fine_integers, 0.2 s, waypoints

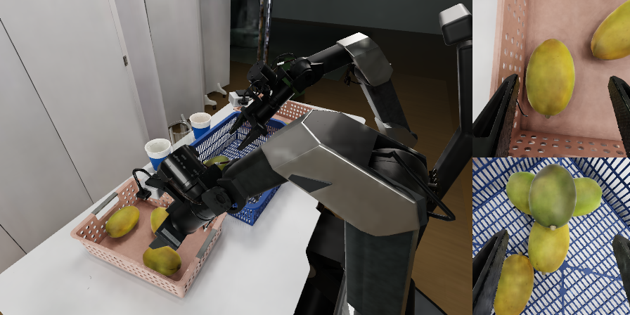R 417 28 155, 48 52 -71, 74 -67 1, 76. L 406 348 114, 63 19 -76, 18 -98 -9, 70. Camera 117 553 561, 39 -68 -62, -87 -50 0
41685,2783,15544,-24283,-10793,-10106,7640,40610,34775,11389,-28045,-2066,-10266,7014

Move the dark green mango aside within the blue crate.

41898,4385,15669,-24158,-10871,-10362,7638,40134,34382,14565,-28069,-1941,-10252,7116
